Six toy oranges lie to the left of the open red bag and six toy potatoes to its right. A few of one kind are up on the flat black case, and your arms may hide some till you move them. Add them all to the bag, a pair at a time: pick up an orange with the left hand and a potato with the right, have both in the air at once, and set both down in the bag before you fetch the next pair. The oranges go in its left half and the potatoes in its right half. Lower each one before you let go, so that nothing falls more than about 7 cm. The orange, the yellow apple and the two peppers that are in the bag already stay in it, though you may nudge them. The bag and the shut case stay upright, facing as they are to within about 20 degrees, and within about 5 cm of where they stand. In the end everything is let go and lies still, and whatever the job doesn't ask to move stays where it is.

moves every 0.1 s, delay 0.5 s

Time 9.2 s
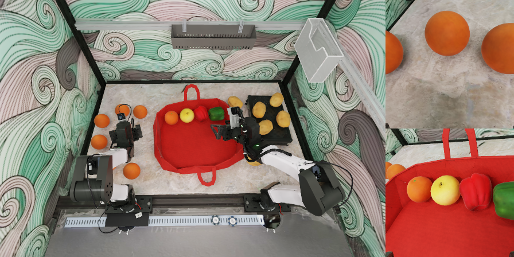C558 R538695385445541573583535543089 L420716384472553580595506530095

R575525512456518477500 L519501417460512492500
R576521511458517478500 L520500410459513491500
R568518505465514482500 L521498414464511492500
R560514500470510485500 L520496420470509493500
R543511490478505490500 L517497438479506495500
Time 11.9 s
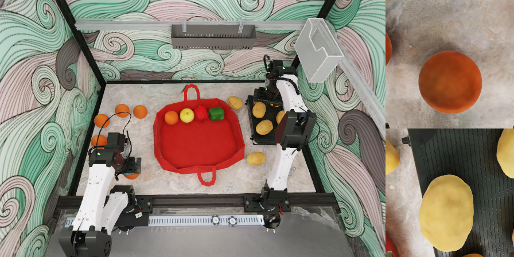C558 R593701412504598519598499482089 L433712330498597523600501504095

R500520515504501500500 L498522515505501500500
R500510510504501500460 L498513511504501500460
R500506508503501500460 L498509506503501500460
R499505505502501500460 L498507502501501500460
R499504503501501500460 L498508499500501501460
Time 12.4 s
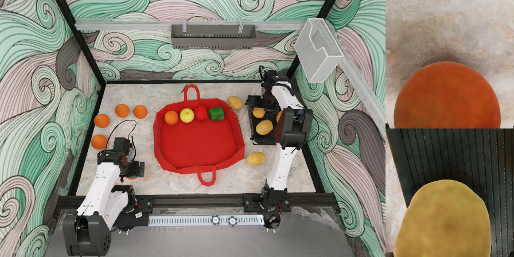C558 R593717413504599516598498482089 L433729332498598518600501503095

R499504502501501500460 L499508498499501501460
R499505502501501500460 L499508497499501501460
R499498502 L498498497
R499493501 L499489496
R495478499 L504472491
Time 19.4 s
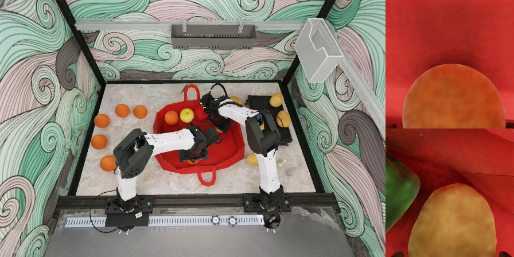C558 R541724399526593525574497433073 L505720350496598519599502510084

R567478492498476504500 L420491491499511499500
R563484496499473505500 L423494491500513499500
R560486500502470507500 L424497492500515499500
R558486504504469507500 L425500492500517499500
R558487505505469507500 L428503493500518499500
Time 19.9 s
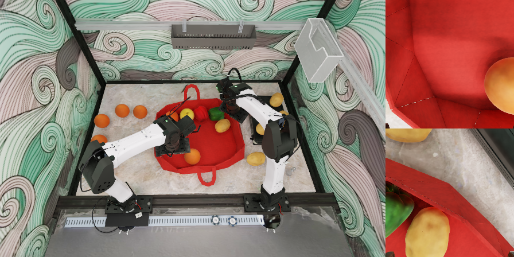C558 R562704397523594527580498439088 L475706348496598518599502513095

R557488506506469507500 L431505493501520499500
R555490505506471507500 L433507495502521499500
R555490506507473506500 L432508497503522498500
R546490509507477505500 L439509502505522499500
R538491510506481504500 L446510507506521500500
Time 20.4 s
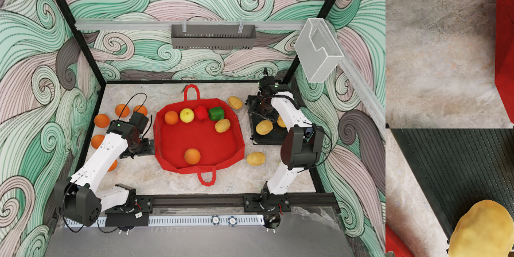C558 R593703394512596524591499459088 L439706344496599515599502513095

R523492508505485504500 L462506512509520501500
R512491507505489504500 L472502514510516502500
R502490506505492504500 L483497515510512503500
R498489506505494504500 L490494515509509503500
R496490507505496503500 L494493514508507503500
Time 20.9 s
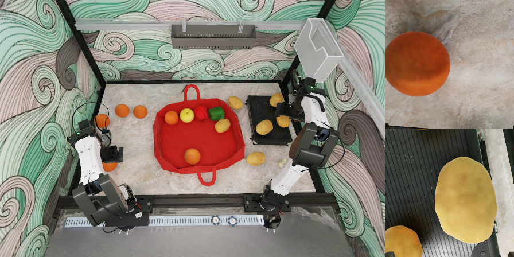C558 R620703394502596527597504478088 L410712337501600507600498508095

R496490507505497503500 L495493513508505502500
R497491507504497503500 L495493513507503502500
R497490507504498503500 L495493513507502502500
R498492506504498503500 L496493511506502502500
R498495503503499502500 L496494509505501502500
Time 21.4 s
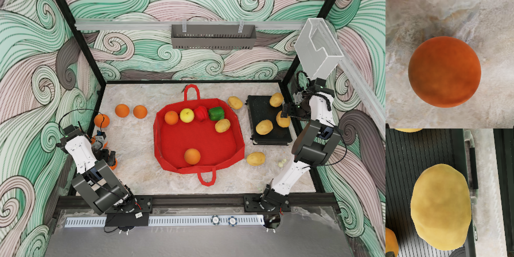C558 R623703394499596527599505486088 L404714337503600509600497496095

L497495506504501501500
L499497502
L500498500
hold
hold
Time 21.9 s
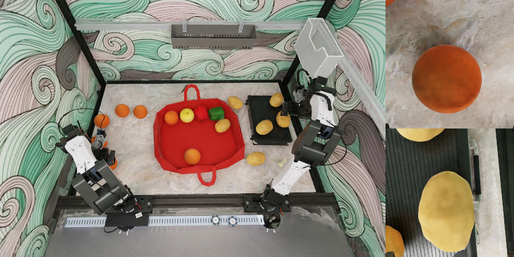C558 R623701396496595530599507488088 L403713340503599514600498493095

hold
hold
hold
hold
R500507502500499500500 L500508501
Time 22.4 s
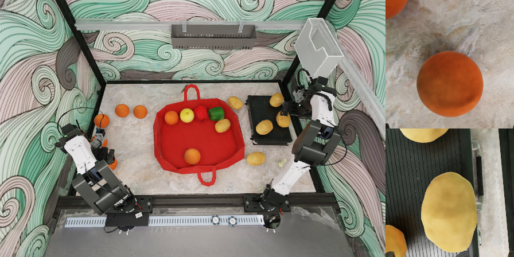C558 R622701396496595531599508488088 L403713340502599516600499493095

R500515504 L500516503
R499531509500497500500 L501533506
R498545513499496500500 L503550507
R498548516500497500500 L503553507
R499546518 L500547510
R498533516 L497532511501498502500
R497522516 L497524509501498502500
R497514511502498500460 L499516504500498502460
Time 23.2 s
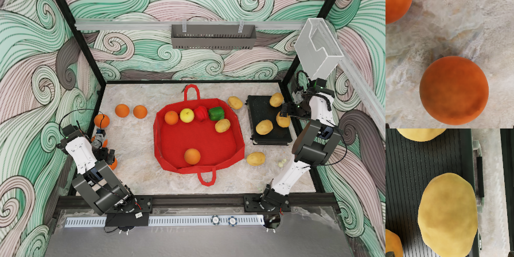C558 R622706396495595531599508489088 L403719341502599516600499492095

R496511507500499500460 L500512500499498501460
R495510504499499501460 L502510497498498500460
R495510502498499501460 L503510496497499499460
R495510502498499501460 L503510496497499499460
R495510502498499501460 L504510495497499499460
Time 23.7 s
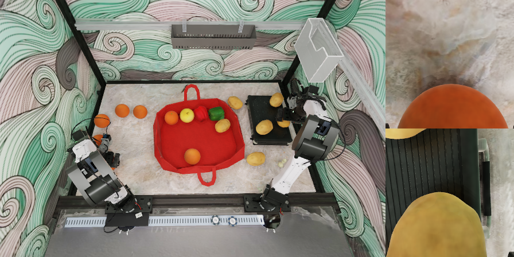C558 R623717400495595532599508491071 L403730345502598518600500492077

R495502502 L504501495497499499490
R496494500 L504492495497499499490
R494474497497499501490 L516474496496501499490
R492454494497499501490 L528456497497502499490
R477441487497494500490 L548445500496508501490
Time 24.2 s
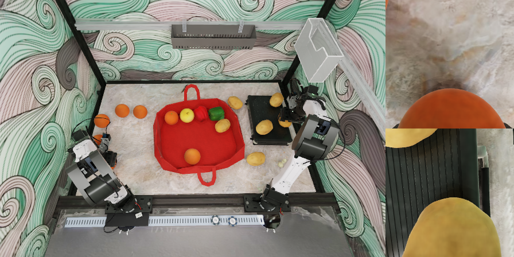C558 R623717401496595532599507491058 L402730345501598518600501493072

R462438477497489499490 L562445498494511501490
R443449462493483499490 L575454492490515500490
R434454455493478498490 L576461488487515500490
R441464457494478497490 L567468486486513502490
R449475459494479497490 L557473489488511503490
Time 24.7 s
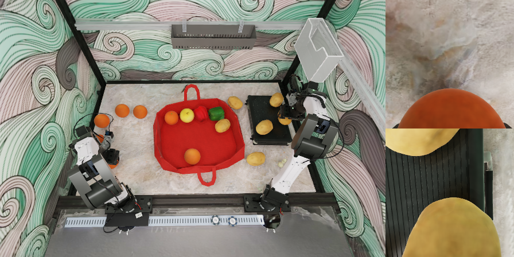C558 R619708402494595530600508495058 L412718348501598519599502483072

R466487465493485497490 L537483490489506504490
R479493472494489497490 L523489491492503504490
R492494480496494497490 L507493492495499504490
R499492485499497498490 L499494494497498504490
R502490488 L496495496498498503490
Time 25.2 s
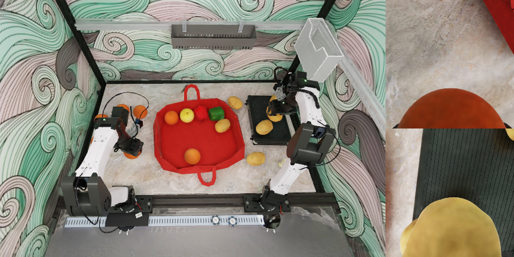C558 R595695392487597522597508522058 L444704350507599508589498454072

R502490490 L496494498499498503490
R502489490 L497494499
R502489491 L497494499
R502490492 L497496499
R502494494 L497498499
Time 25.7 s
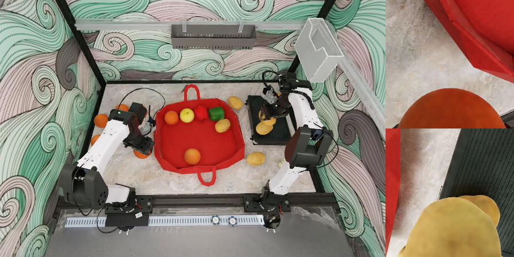C558 R590696388487598516595508529058 L449703348506600503588496453072

R502499497 L498500499
R502502499
R501502500
R501502501
R500502501
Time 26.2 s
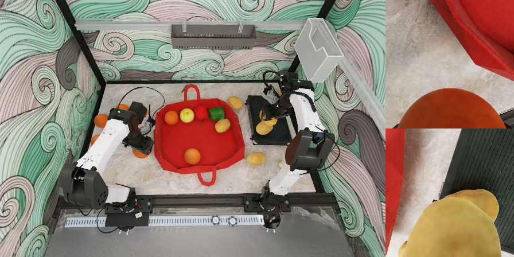C558 R590693386488598518595507530058 L448702348504600503589498454072

R500502501
R500502501
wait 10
R492501497499498499490 L507499500499502500490
R484501493498496499490 L514499500499503500490
R464503482496485499490 L534495502497509501490
R445503472494475498490 L549492503495513502490
R431506461492465498490 L561493503493518503490
R427506455491459497490 L564497501491519504490
R430515454492464497490 L555514497491515504490
R434525456493470498490 L546527496492511504490
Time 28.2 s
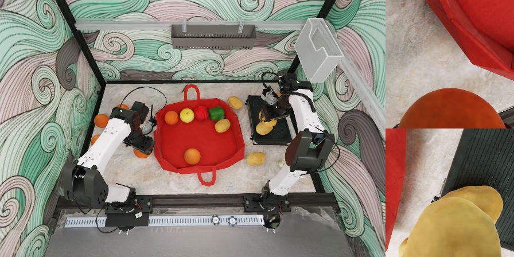C558 R587695384488598514594507534058 L452701348503600502586499449072

R446539463496483499490 L530544495494505503490
R455547474501493500490 L523553499
R470549488504501501490 L514556499
R479547500506504502490 L509555499
R487538509507504503490 L507545501500498497490
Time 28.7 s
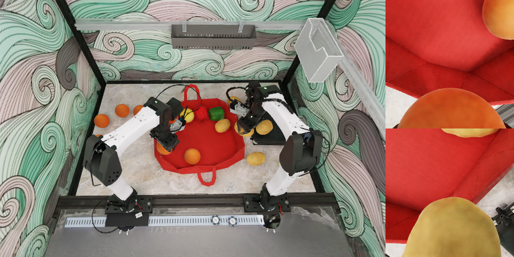C558 R554705367489599493565512575058 L478705351497600493569497427072

R491535511506504503490 L507538501501498497490
R493526510504502502490 L506527500501499497490
R494517508503502501490 L504521499
R495507506503501501517 L503514498499499499514
R496502503502501501517 L501511496498499500513
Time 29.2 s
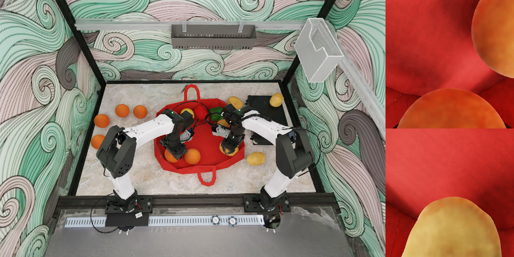C558 R546724359491599491561513578058 L481722350495599490568497427072

R498501500501501500516 L500509494497499500512
L499508493497499501500
R499500498 L498507492497499501500
R499499498 L498507492497499501500
R500500498 L498507492497500501500
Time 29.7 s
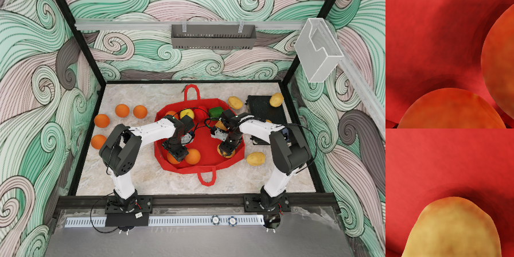C558 R545731361489599495562511578073 L483728352498600494568497427083

R500499498 L499505494
L500502497
hold
hold
hold
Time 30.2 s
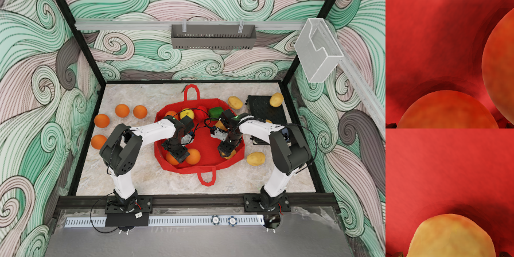C558 R544731362489599495562511578074 L483729351497600492569496428083

R500492500 L500492501
R501484501 L500484502
R502463503 L501463504
R502442507 L503442507
R511429516504504501500 L488435510
R523429519504508501500 L468438508502500500500
R543444526504517499514 L438452506506500502512
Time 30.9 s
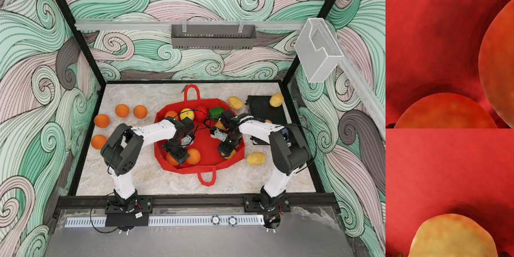C558 R545731361490599494563511577074 L482729350496599490569495428083

R555458533504523498514 L422462510512500503512
R562471540507530498508 L414473513518502503507
R562478546510535498500 L412482515522504505500
R561486551512539499500 L414489520522505505500
R561490557514542499500 L417492525521506505500
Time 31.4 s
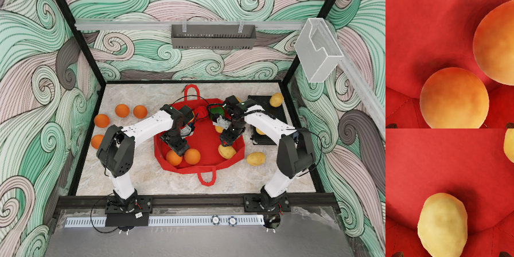C558 R550707371487599503571507570083 L475710355500600495571496430092

R561494563516544499500 L419495528515507505500
R562496566518545499500 L420497528509508506500
R563496568519544498500 L421500527502509505500
R565495569520544498500 L423502525496510504500
R567494570519540498500 L423501528494511503500
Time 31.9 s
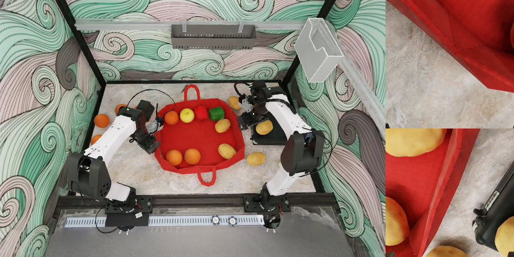C558 R573701385493599515594501535087 L443706357498599512576510436095

R568494568518537498500 L423501526495510503500
R562493561515528498500 L432503520497510502500
R555494553512521498500 L440504515499509502500
R541493539509512498500 L458502512501508502500
R530494528506507498500 L469498512503507502500
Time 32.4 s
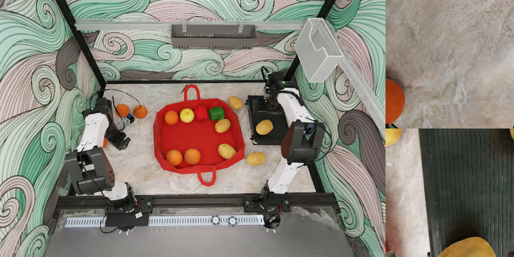C558 R596703406508595530598498481087 L410710365493599509577511437095

R519495516504504498500 L482495509503506502500
R513496510503502498500 L489493508503505502500
R509498505 L493492506503503502500
R509498505 L494492506503502501500
R508498505 L494493506503502501500
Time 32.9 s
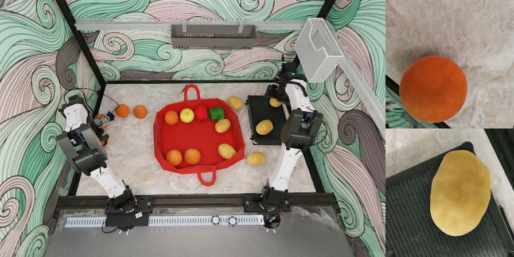C558 R614703424518591538590500457087 L388715369493600504574507433095

R509498505 L494493506503502501500
R508498505 L495494504503501501500
R507498505 L497497502
R504499504 L499498501
R502499504
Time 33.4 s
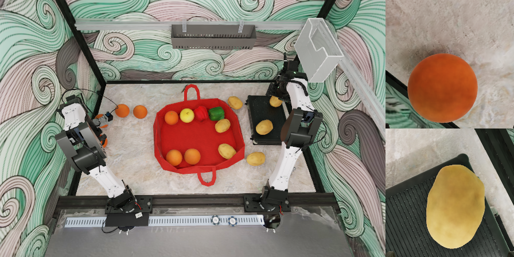C558 R615702426518591538590500456087 L386714370493600505572509431095

R500499503
R500499502
hold
hold
hold
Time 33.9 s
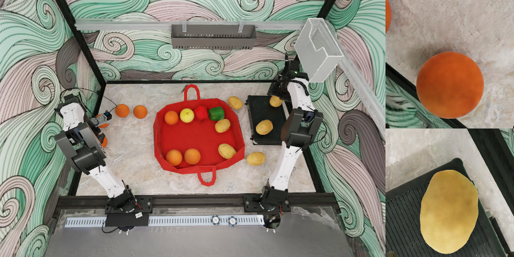C558 R617702426520590539589500455087 L385713371492600506571510430095

hold
hold
R501507502499501500500 L499507501
R501515505499502500500 L499515502500499500500
R504530510499504500500 L499533502499498499500
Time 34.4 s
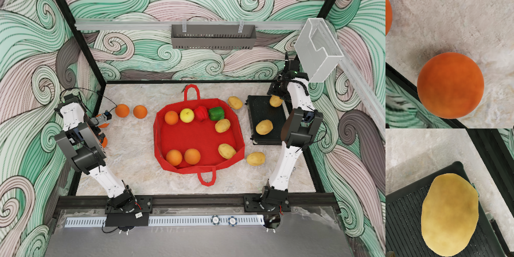C558 R617702427520590540589500455087 L385713371492600506571510430095

R507542515500505501500 L500550501498497498500
R508544515500505501500 L501556500497497497500
R508543513499504501500 L499552501498497498500
R507531509500503501500 L498536504
R506520506 L498525503
R503509503501502500460 L500517501500498500460
R501506500500502500460 L502513497499498499460
R500507498499502501460 L503512495498498499460
